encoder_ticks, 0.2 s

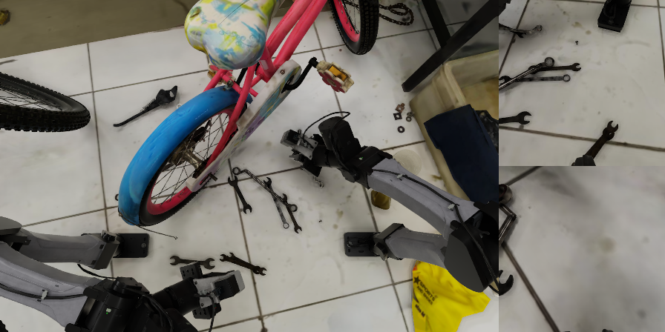R joints 35 85 46 -16 -18 -27, 260 -140 87, 25 57 -78, 92 -40 1, 20. L joints -113 73 66 -40 -31 -30, -47 38 244, 27 -73 -63, -94 -33 -1, 0. Camera 51 1 874, 21 -1 -98, 0 -100 1
2442,3012,2569,1863,1839,1742,20,767,2879,2797,1591,1695,1709,0

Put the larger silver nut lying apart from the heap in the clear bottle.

2392,2953,2590,1729,1811,1663,15,767,2879,2797,1591,1695,1709,0
